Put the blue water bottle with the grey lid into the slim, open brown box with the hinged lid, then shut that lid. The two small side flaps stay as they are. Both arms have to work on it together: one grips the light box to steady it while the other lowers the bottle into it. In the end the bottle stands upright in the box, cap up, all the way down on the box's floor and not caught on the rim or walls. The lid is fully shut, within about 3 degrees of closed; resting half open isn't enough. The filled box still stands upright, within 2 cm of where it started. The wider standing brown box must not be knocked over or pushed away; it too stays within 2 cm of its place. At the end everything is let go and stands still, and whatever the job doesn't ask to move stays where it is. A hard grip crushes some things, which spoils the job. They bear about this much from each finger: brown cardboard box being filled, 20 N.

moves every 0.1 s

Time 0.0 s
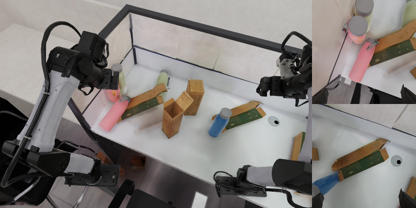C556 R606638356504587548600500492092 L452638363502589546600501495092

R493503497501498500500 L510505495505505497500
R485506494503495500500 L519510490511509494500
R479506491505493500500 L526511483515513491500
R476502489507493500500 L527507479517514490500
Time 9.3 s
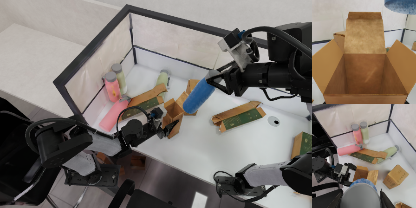C556 R538601343434558548566513574043 L519669348582503558558499418062

R474496522497499506490
R480492514499498506490
R485494507500498505490
R487498504499498504490
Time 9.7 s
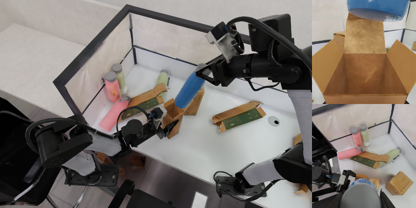C556 R533602350434558547566516573043 L519669348582503558558499418062

R489502502499498503490
R489506502498498502490
R490508502497498501490
R490506501498498501490
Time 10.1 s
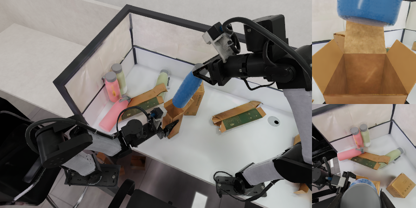C556 R531604351433558546566517573043 L519669348582503558558499418062

R490506502498498501490
R491507502498498501490
R492507502
R493504500
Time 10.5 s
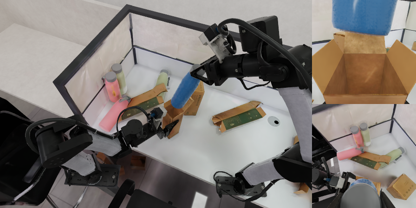C556 R530606352433559545566518573043 L519669348582503558558499418062

R494502499
R494499498
R495499497
R495499497
R495499498
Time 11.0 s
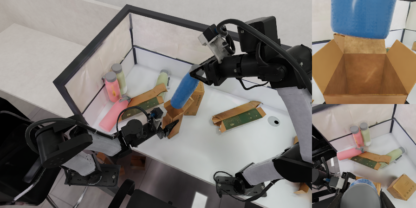C556 R530607353433559545565518574043 L519669348582503558558499418062

R496499497
R497499497
R498499498
R499499499
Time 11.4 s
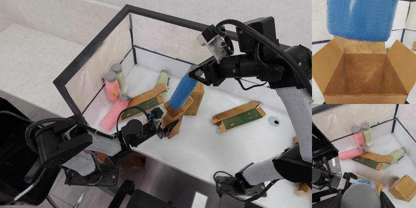C556 R529607352432559544564519574043 L519669348582503558558499418062

hold
hold
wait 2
R499500497499500501490
R497501494497499502490
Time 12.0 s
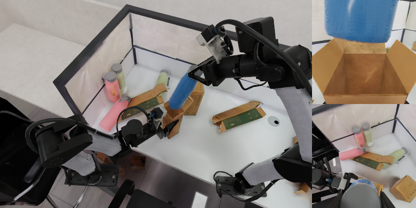C556 R528607352432559543564520574043 L519669348582503558558499418062

R497504495
R498507497500500502490
R501510497
R504511495500500500490
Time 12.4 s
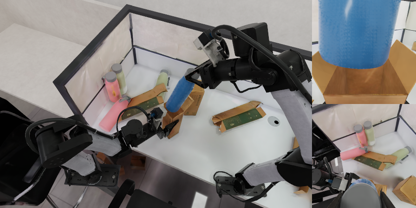C556 R527611352431559542563522574043 L519669348582503558558499418062

R505509495
R504506497500500499490
R504505498500500497490
R505503500501501496490
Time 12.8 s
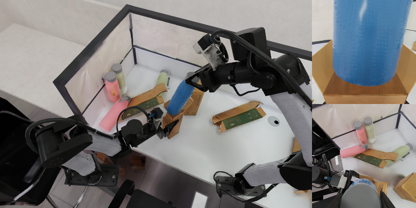C556 R527614351431560541563522574043 L519669348582503558558499418062

R505503501501501495490
R504502503501501493490
R502502504502502491490
R499502506503502490490
